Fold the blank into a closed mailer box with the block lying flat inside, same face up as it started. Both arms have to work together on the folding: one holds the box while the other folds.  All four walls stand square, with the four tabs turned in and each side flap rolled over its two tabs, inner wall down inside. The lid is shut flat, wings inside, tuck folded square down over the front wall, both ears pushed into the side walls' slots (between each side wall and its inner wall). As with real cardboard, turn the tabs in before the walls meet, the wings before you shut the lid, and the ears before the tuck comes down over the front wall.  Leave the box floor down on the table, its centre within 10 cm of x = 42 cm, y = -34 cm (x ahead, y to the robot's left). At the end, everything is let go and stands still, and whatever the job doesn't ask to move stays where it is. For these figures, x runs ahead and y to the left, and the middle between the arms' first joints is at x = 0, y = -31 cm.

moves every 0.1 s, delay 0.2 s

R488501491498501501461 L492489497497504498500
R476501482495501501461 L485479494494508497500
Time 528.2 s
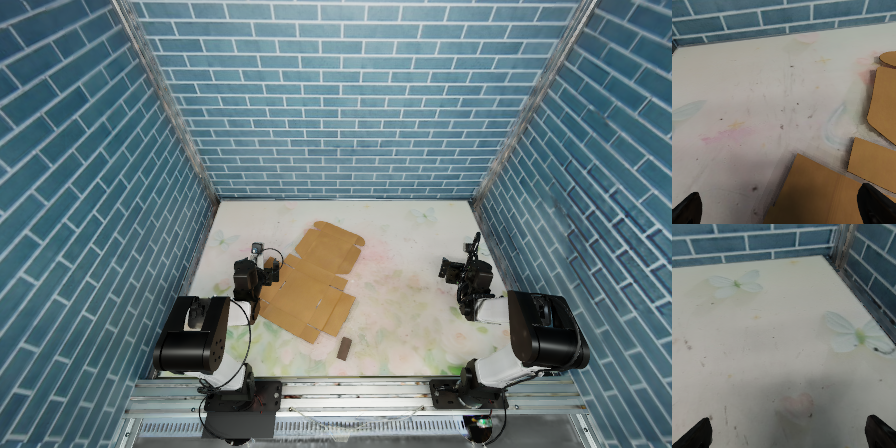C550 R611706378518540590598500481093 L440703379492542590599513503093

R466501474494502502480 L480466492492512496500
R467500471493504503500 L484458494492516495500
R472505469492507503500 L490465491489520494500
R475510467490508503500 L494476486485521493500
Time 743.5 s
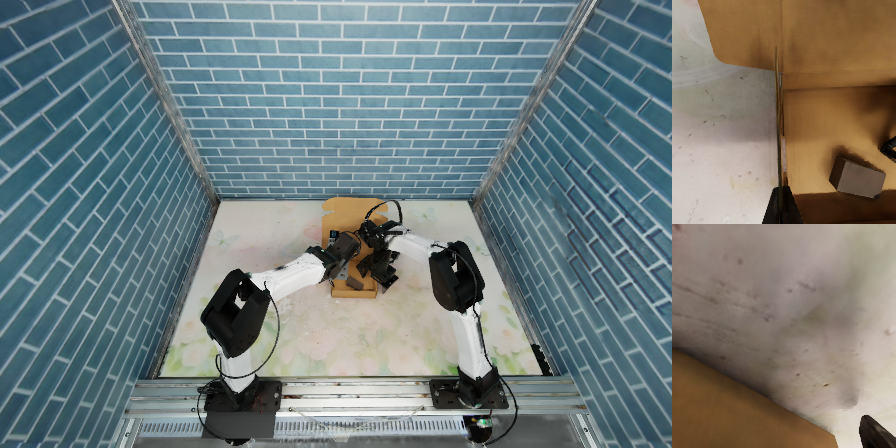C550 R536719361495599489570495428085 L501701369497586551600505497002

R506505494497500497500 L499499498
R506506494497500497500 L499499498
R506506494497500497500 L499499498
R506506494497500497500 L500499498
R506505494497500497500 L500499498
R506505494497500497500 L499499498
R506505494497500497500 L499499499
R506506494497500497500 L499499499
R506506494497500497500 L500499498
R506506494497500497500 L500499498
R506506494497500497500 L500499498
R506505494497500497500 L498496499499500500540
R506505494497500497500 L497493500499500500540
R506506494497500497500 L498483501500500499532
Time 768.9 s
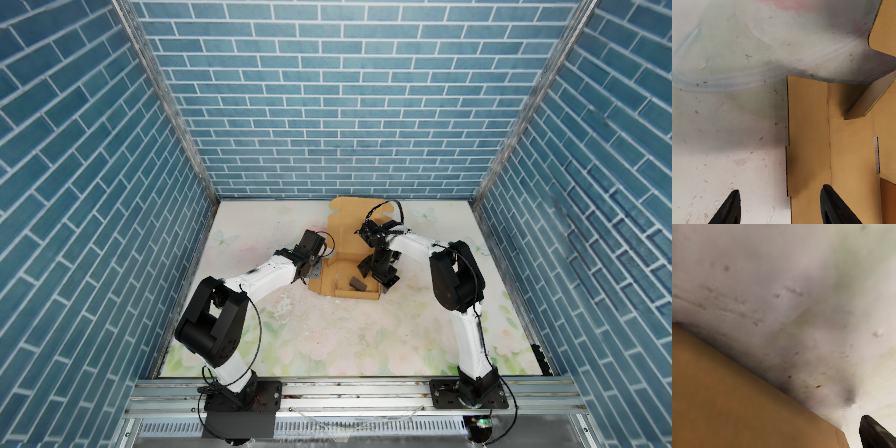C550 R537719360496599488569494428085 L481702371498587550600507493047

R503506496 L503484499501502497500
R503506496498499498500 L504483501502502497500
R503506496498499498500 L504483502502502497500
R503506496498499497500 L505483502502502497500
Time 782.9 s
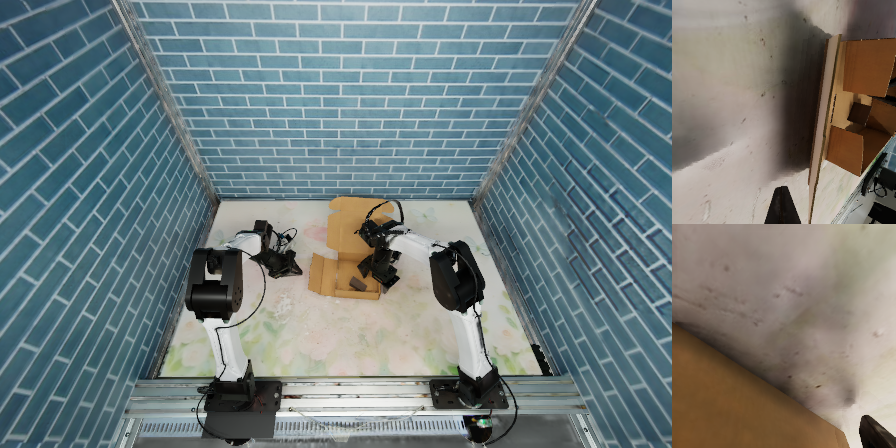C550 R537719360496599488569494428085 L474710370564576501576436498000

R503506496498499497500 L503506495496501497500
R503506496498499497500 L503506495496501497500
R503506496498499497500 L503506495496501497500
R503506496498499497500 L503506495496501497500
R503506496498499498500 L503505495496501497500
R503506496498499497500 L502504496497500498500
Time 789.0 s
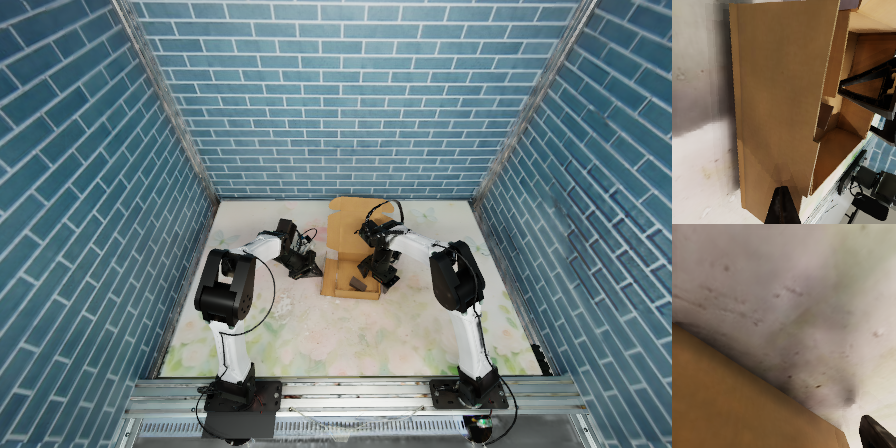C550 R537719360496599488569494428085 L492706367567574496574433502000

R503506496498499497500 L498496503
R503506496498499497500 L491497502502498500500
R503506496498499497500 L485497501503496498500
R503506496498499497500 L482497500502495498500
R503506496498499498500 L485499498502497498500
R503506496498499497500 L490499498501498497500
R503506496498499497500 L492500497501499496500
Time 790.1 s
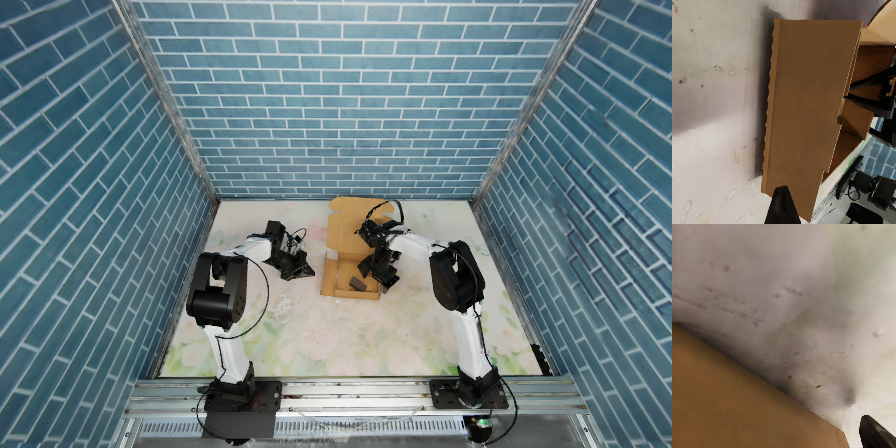C550 R537719360496599488569494428085 L484706367569573502572431506000

R504506496498499497500 L494498497502499496500
R503506496498499497500 L497498498501500497500
R503506496498499497500 L500499498
R503506496498499497500 L501499497
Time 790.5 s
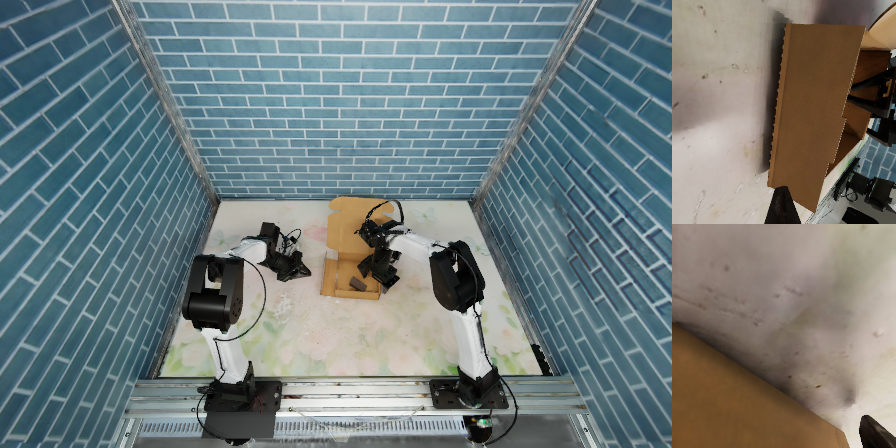C550 R537719360496599488569494428085 L482706367570571504571430507000

R503506496498499497500 L501499497
R503506496498499498500 L501499497
R504506496498499497500 L501499497
R503506496498499497500 L501499497
R503506496498499497500 L500500497
R503506496498499497500 L500500498
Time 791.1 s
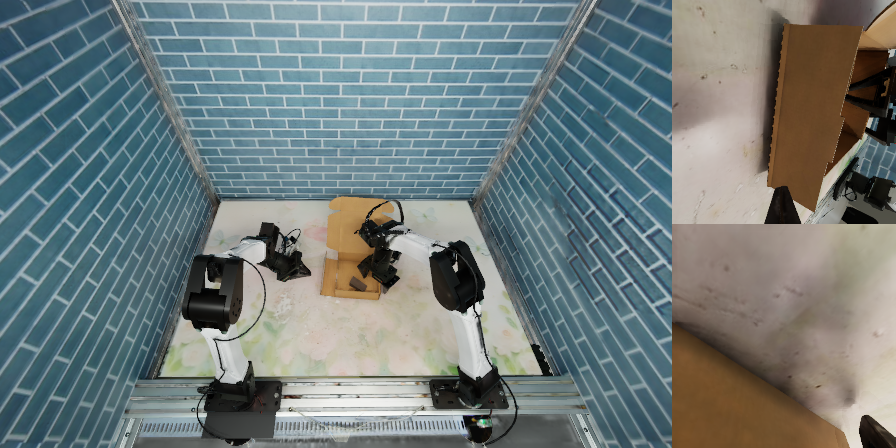C550 R537719360496599488569494428085 L482705367571571504570429507000

R503506496498499497500
R504506496498499497500
R503506496498499497500
R503506496498499497500 L504498500502495495540
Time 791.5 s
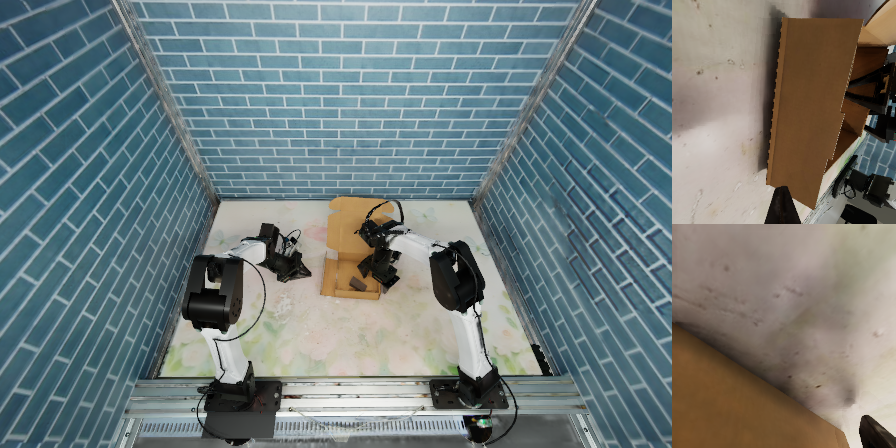C550 R537719360496599488569494428085 L482705366571570504570428506007

R503506496 L509498500503490490540
R504506496498499497500 L513497501502486487540
R503506496498499497500 L516495508503485485540
R503506496498499497500 L516497514504488488540
R504506496498499498500 L517500514504491491526
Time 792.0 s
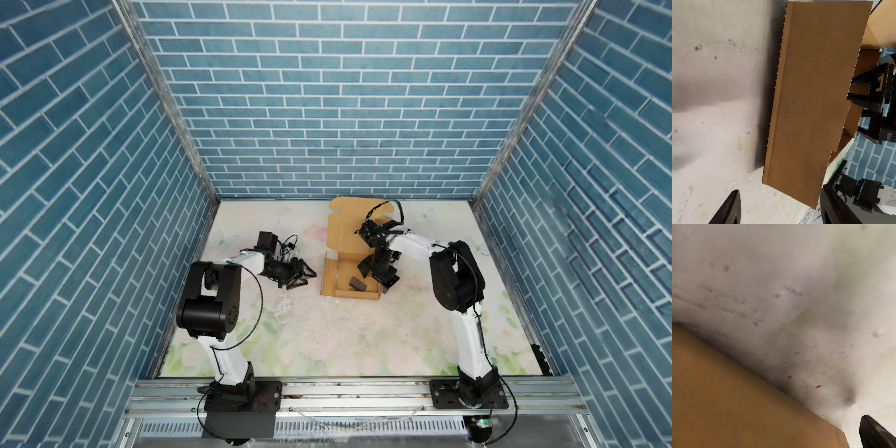C550 R537719360496599488569494428085 L484707363576563512562423514066

R503506496 L515502513504495494510
R503506496498499497500 L513505510503497496500
R503506496498499497500 L510508508501498498500
R503506496498499497500 L508510505
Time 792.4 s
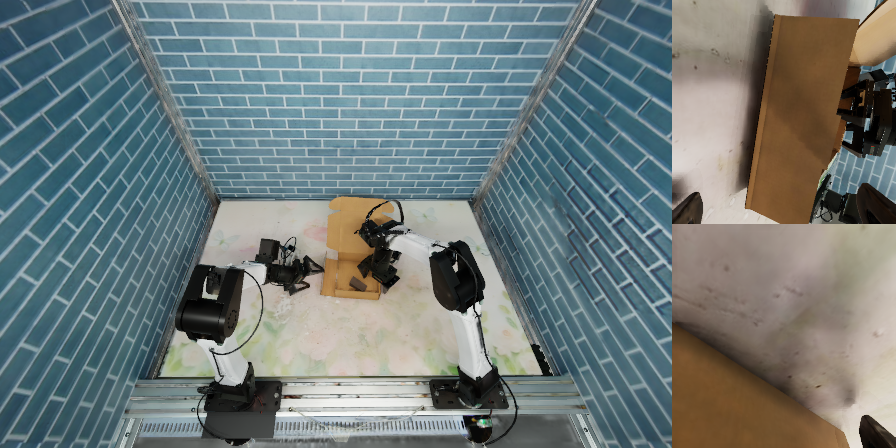C550 R537719360496599488569494428085 L487707365580557519556418514092

R503506496498499497500 L507514502
R503506496498499497500 L507517500497499500500
R504506496498499497500 L507519500497499501500
R503506496498499497500 L507520500497499501500
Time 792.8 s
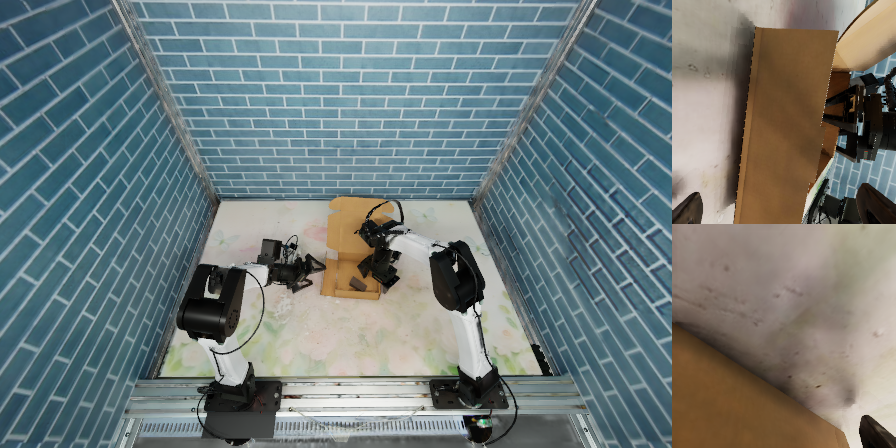C550 R537719360496599488569494428085 L489707366581556521554417513092

R503506496498499497500 L505517501497499501500
R503506496498499498500 L503515502498498501500
R503506496498499497500 L502513502498498502500
R503506496498499497500 L502513501497498502500
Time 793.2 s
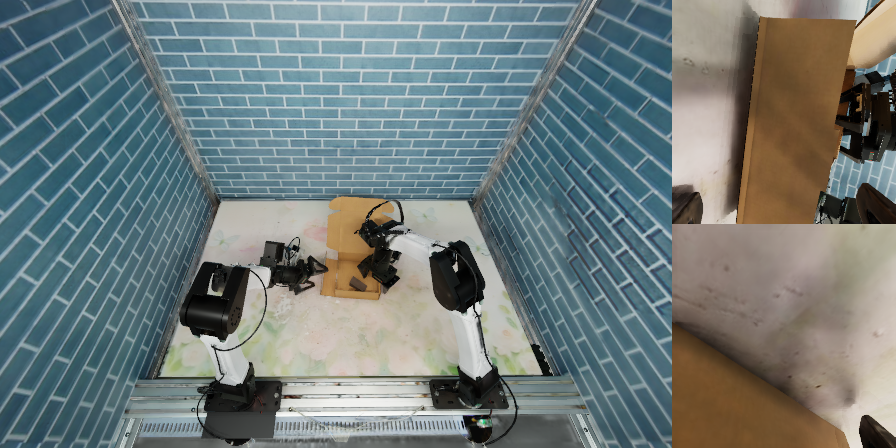C550 R537719360496599488569494428085 L490708366581555520554417513092

R503506496498499497500 L501513501497499502500
R504506496498499497500 L501513501497498502500
R504506496498499497500 L501513501497498502500
R503506496498499498500 L501513501497498502500
R503506496498499497500 L501513501497499502500
R503506496498499497500 L501513501497499502500
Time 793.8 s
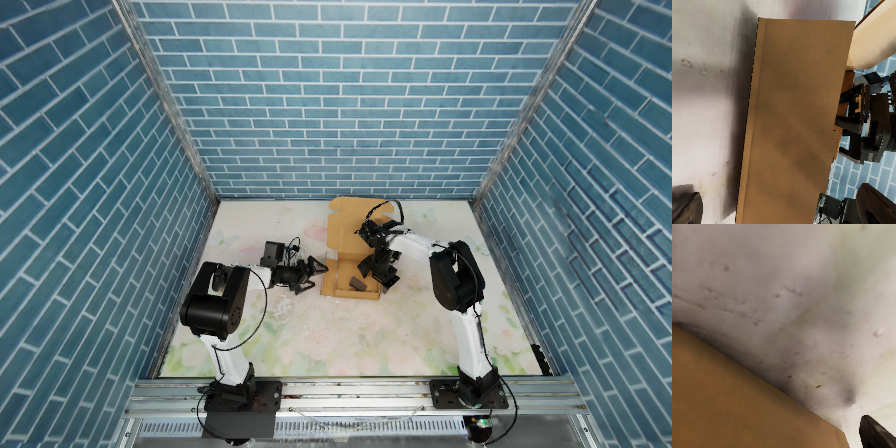C550 R537719360496599488569494428085 L491709366581555520553416513092

R503506496498499497500 L500512501498499502500
R503506496498499497500 L500511501498499502500
R503506496498499497500 L500511501498499502500
R503506496498499497500 L500511501498499502500
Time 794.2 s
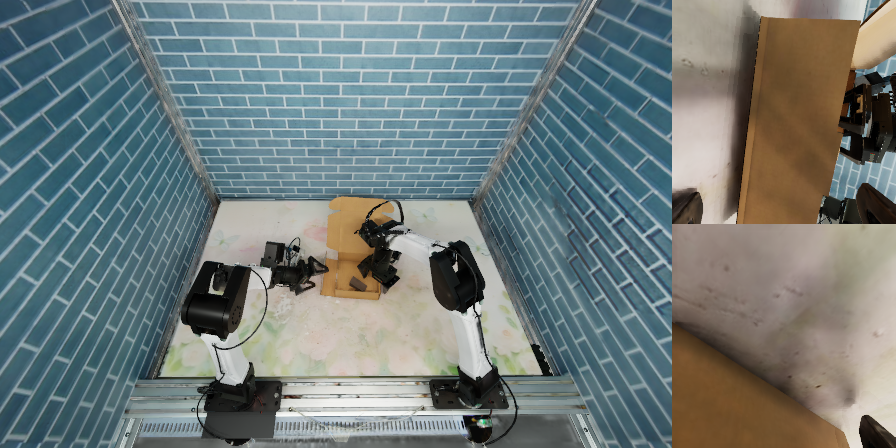C550 R537719360496599488569494428085 L491709366581555520553416513092

R503506496498499497500 L500511501498499502500
R504506496498499497500 L500511501497499502500
R504506496498499497500 L500511501497498502500
R503506496498499497500 L500511501497499502500
R503506496498499497500 L500511500497499502500
R503506496498499497500 L500511500498499502500
R503506496498499497500 L500511500498499502500
R504506496498499497500 L500511500498499502500
R504506496498499497500 L500511500498499502500
R503506496498499497500 L500511500497499502500
R503506496498499497500 L499511500497499503500
R503506496498499497500 L499511499497498503500
R503506496 L498511499496498503500
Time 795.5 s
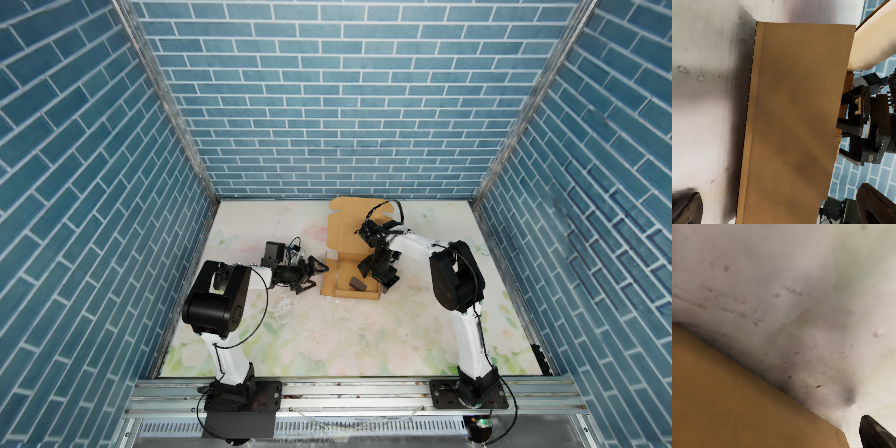C550 R537719360496599488569494428085 L491709367582554521553416512092

R504506496498499497500 L501509498496498503500
R504506496498499497500 L504507497496498503500
R504506496498499497500 L507505497496498503500
R503506496498499497500 L508503496496498503500
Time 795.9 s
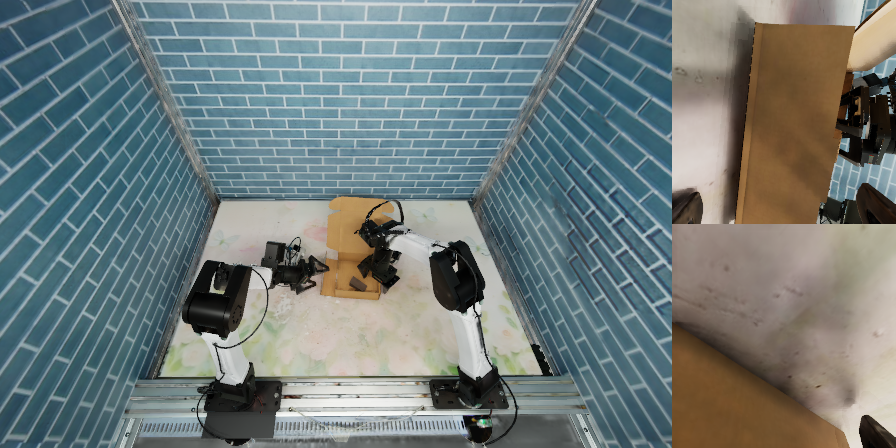C550 R537719360496599488569494428085 L492709367581554521553416512092

R503506496498499497500 L508502497496498502500
R503506496498499497500 L508501497496498502500
R504506496498499497500 L509500497497498502500
R503506496498499497500 L509499498497498502500
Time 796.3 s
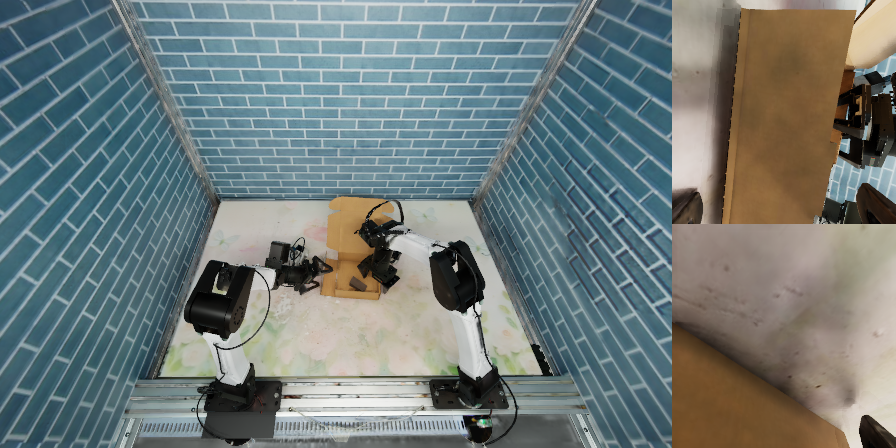C550 R537719360496599488569494428085 L495709366581555520553416512092

R503506496498499497500 L509496499498498502500
R503506496498499497500 L508493500498498502500
R504506496498499497500 L506488501499498502500
R503506496498499498500 L505483501499498502500
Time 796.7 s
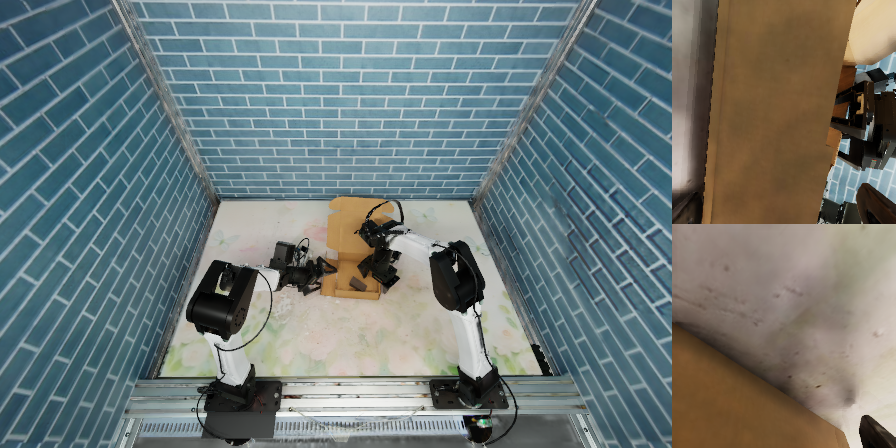C550 R537719360496599488569494428085 L499709365581556519554417514092

R504506496498499497500 L507478502
R503506496498499497500 L509473503
R503506496498499497500 L511470505
R503506496498499497500 L512469505503499498500
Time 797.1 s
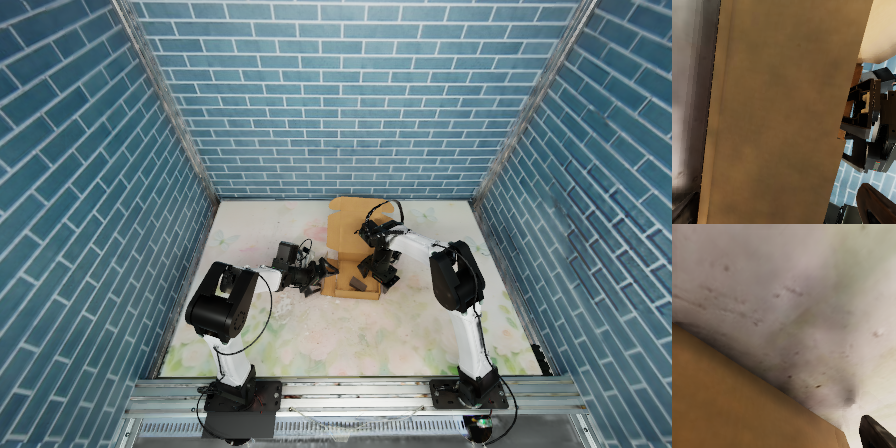C550 R537719360496599488569494428085 L500708364579559518556419517092

R503506496498499498500 L513471505503499498500
R503506496498499498500 L513473506503499498500
R503506496498499497500 L512474507503499498500
R503506496498499497500 L512475507504499498500
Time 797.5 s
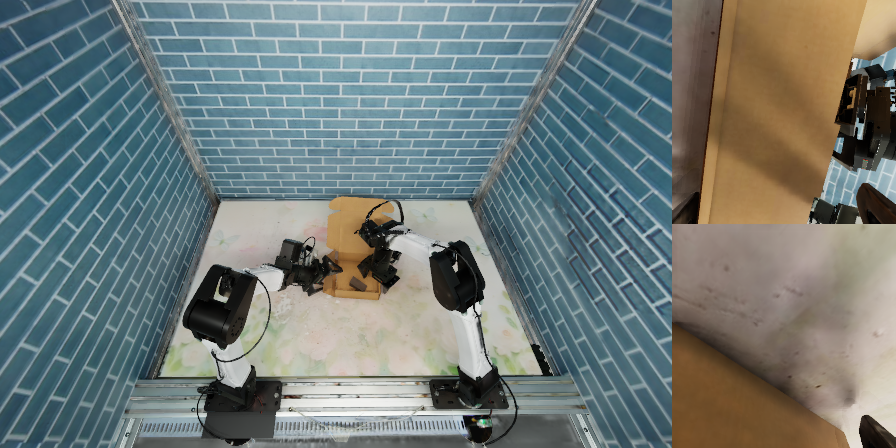C550 R537719360496599488569494428085 L503705363579559518556419518092

R503506496498499497500 L511475507504499498500
R503506496498499497500 L509475507505500498500
R503506496498499497500 L506476508505500498500
R503506496498499497500 L505477508505500497500
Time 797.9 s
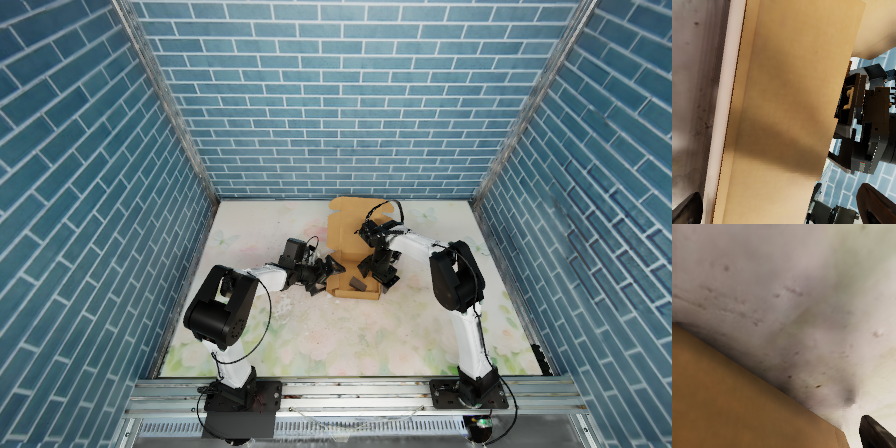C550 R537719360496599488569494428085 L505705363578560517557420519092

R503506496498499497500 L505477508505500497500
R504506496498499497500 L505477508505500497500
R503506496498499497500 L505477508505500497500
R503506496498499497500 L505477508506500497500
R503506496498499497500 L505477508506500497500
R503506496498499497500 L505477508506500497500
R504506496498499497500 L505477508506500497500
R504506496498499497500 L505477508506500497500
R503506496498499497500 L505478507505500497500
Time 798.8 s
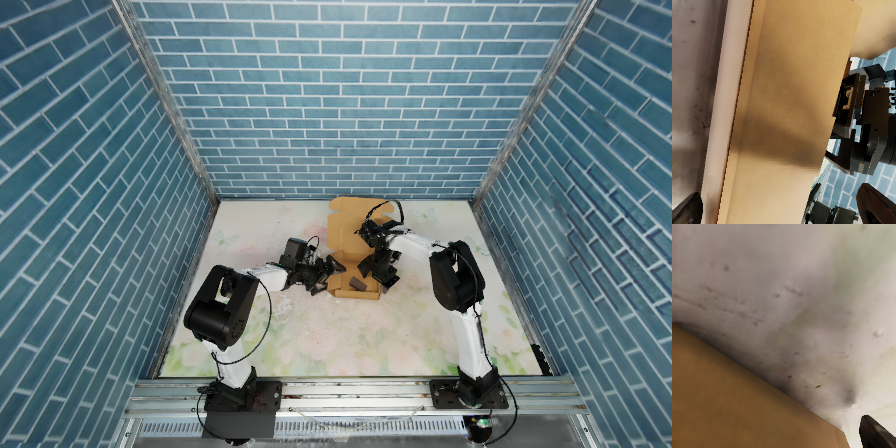C550 R537719360496599488569494428085 L505704363578560517557420519092

R503506496498499497500 L504483506504500498500
R503506496498499497500 L502492503
R503506496498499497500
R503506496498499497500
